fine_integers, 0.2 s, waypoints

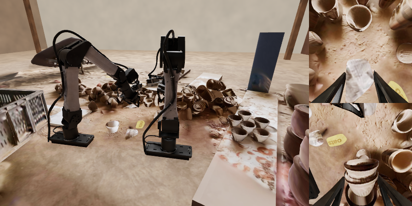R 304 -161 135, 3 24 -97, 99 -16 -1, 70. L 342 24 67, 43 -20 -88, -43 -90 0, 59. Camera -603 -283 489, 91 17 -39, 18 -98 0
30432,-16099,13462,-22546,-19250,-2664,7042,34200,2440,6744,28731,-6547,7231,5892

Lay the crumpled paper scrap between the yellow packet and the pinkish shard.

30415,-16079,13483,-22530,-19257,-2682,6448,30464,2692,7070,29442,-4603,7199,5261
